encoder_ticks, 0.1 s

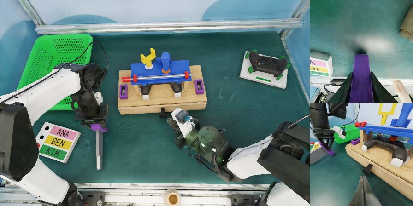R joints 50 101 17 68 4 2, 261 -15 79, 67 69 -27, 71 -70 0, 0. L joints -11 103 69 -71 4 -16, 248 245 60, -25 -2 -97, 10 -100 0, 36. Camera 2 6 708, 47 5 -88, 2 -100 -5
2614,3196,2246,2822,2091,2065,0,1920,3215,2833,1243,2093,1867,36

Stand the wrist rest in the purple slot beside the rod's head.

2614,3196,2246,2822,2091,2065,0,1913,3173,2914,1153,2085,1863,31
